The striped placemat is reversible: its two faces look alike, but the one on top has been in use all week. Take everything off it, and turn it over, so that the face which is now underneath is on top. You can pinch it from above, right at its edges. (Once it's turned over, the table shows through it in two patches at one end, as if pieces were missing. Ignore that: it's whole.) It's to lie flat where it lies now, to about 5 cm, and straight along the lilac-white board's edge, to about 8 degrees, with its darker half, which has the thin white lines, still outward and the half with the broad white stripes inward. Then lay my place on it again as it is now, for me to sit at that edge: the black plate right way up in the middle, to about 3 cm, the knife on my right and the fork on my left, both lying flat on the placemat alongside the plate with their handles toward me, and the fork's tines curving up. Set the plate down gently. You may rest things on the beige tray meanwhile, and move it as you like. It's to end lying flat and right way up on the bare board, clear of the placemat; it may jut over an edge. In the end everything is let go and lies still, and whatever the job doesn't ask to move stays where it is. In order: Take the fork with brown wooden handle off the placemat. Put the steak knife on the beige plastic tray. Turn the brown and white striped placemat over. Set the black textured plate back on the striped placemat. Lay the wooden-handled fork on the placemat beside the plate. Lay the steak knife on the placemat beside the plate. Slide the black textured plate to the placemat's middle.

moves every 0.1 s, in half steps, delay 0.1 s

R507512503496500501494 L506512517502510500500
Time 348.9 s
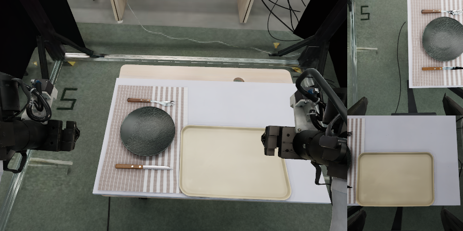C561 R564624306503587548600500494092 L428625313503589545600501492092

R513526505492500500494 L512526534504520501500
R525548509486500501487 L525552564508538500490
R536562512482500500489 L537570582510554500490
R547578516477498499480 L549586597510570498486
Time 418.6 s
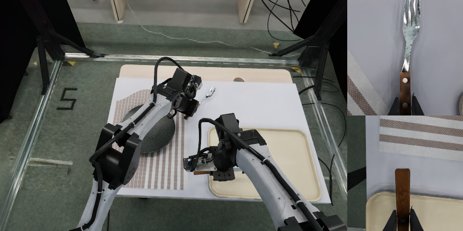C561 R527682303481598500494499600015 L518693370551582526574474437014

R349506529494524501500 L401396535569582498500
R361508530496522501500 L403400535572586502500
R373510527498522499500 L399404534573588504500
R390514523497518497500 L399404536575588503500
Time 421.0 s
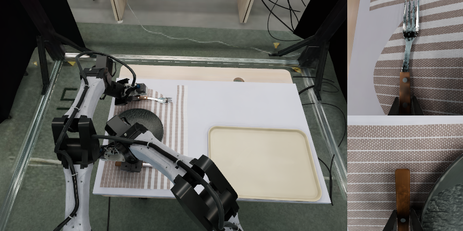C561 R462696313479598500506501600015 L465695384563576519496527404014

R503502503 L510500500
L506498501
L504498501
hold
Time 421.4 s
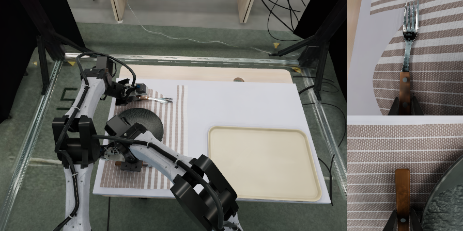C561 R462697313480598500506501600015 L466695384565574518496527404014

hold
hold
hold
hold
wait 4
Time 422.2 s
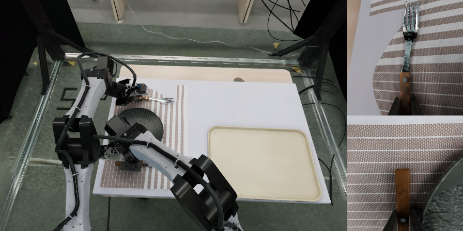C561 R462697313480598501506500600015 L466696384565574518496527404014

hold
R501500494
R500500490
R501500487
R502500483
R502500483
R502498483
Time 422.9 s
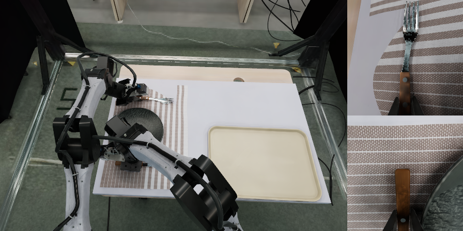C561 R462697313480598501507500600015 L466696384565574518496527404014

R504498483498498499514 L499498502500500502514
R504498483498498499510 L499498502500500502510
R504498483498498499505 L498500500500500502506
R503498485 L497502497
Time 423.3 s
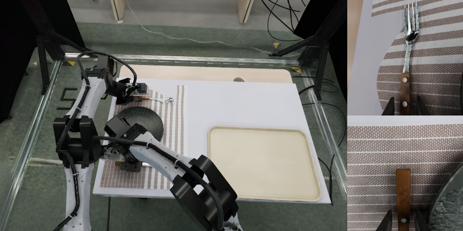C561 R462697313480598501507500600025 L467695384565574519496528404025

R504498489 L497502497
R503498493 L497502497
R503498495 L497502497
R503484495 L497486497
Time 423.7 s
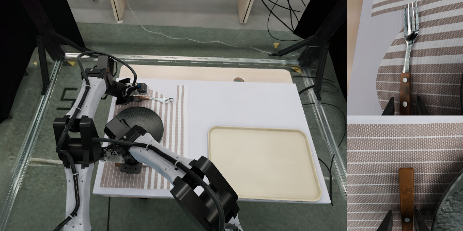C561 R462697312480598501506500600025 L467695384565574519496528404025

R503468497 L497472497
R510456498 L498444500508500498500
R509446504503500505500 L500418510519500495500
R523428509506502509500 L496396507523498495500
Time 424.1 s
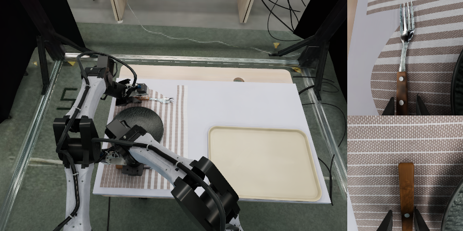C561 R465696309484599498506503600025 L466695382564575517496525403025

R541418509505506511500 L490376500527498494500
R544430512499514515500 L475362489529496500500
R540444522496524517500 L464362476528494504500
R534462525487538522500 L434370454526490515500
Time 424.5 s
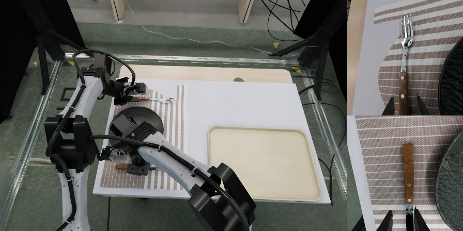C561 R470686308481598499510503599025 L466687380563575521496530405025

R533472525480548527500 L407378437525486521500
R534470531475564534500 L388380425525482529500
R537464535472574539500 L383382420526482533500
R536460533469580542500 L395392426526484531500
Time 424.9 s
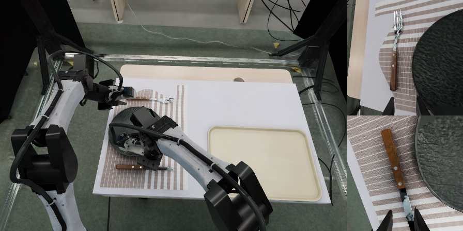C561 R478685311471596495534515593025 L453674367552580529499535406025

R534458533467582545500 L405404434523486530500
R534460531465584545500 L427426449518490525500
R536460531463584543500 L443440460515492519500
R538458532463584543500 L466454475513496511500
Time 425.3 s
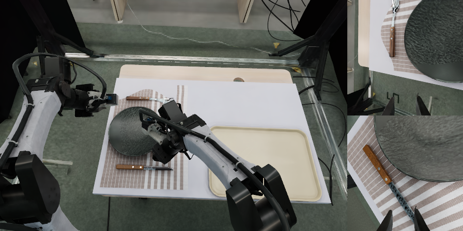C561 R486683316452588499564536568025 L439664357538584539501541409025

R539458534463584543500 L480460486512498506500
R541458534463584543500 L488462493511500502500
R543458533461584544500 L492462494510500500500
R540460532463580543500 L493462496510500500500
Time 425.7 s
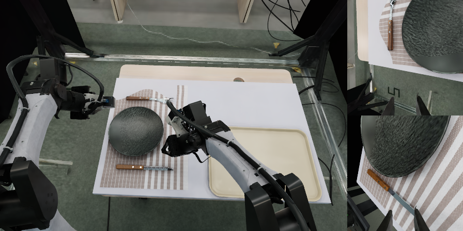C561 R493680320438578510577557528025 L436663355534585539500542409025

R538462532464576541500 L493462496510500500500
R525474529470562540500 L495466497510500500500
R515482529476550538500 L500476498506500499500
R496500528483536541500 L501490498
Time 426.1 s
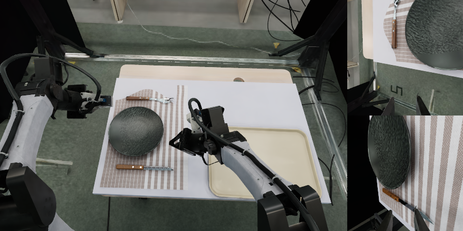C561 R498678325431568524568573492025 L435659355533584543500545411025

R484512526490528543500
R476522522493518541500
R474540512487510534500
R482534504485504522500
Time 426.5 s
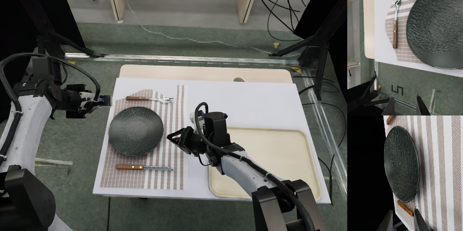C561 R495679330422551536550586486025 L435658354533584543500546411025

R492518500487500513500
R494502501494498508500
R495498505
R496498507
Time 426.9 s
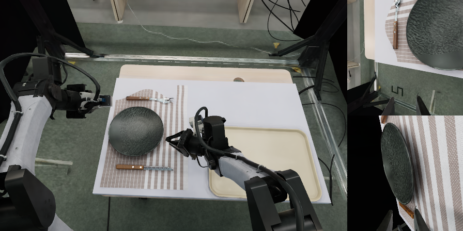C561 R494682329420549535544587479025 L435658354534584543500546411025

R496498507
R497500507
R498496509
R500494510
